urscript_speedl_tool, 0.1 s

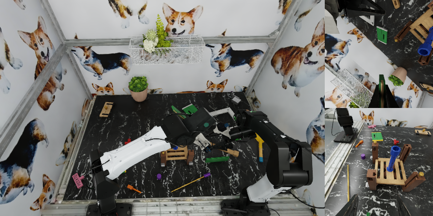R 213 705 386, -90 43 -8, -9 -2 100, 59. L 109 581 401, 22 67 71, -71 61 -36, 8. Camera 891, -1 76 64, 100 1 0

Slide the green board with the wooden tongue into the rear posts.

speedl(in_tool([0.000, 0.000, 0.000, 0.00, -0.03, -0.01]), a=5) # right
rq_move(95) # right
speedl(in_tool([-0.043, -0.031, 0.027, -0.27, 0.37, -0.56]), a=5) # left
rq_move(255) # left
